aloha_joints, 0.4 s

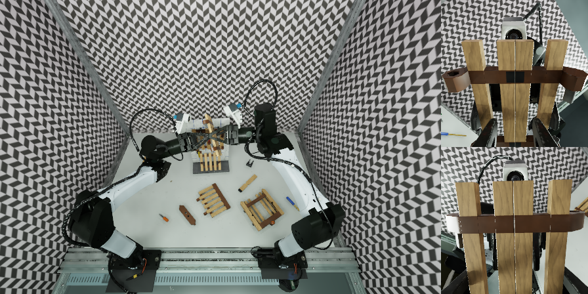R joints 19 89 95 -23 -66 35, 318 -31 420, 8 99 -13, 62 -15 -77, 71. L joints -27 92 67 54 53 -76, 321 -7 417, 12 -95 29, -62 16 77, 32. Camera -113 -59 887, 63 1 -77, 0 -100 -1
[-0.463, 1.601, 1.161, 0.943, 0.919, -1.321, 0.35, 0.327, 1.557, 1.650, -0.399, -1.147, 0.609, 0.77]

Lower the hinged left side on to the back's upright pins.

[-0.485, 1.615, 1.190, 0.916, 0.900, -1.303, 0.35, 0.327, 1.557, 1.650, -0.399, -1.147, 0.609, 0.32]
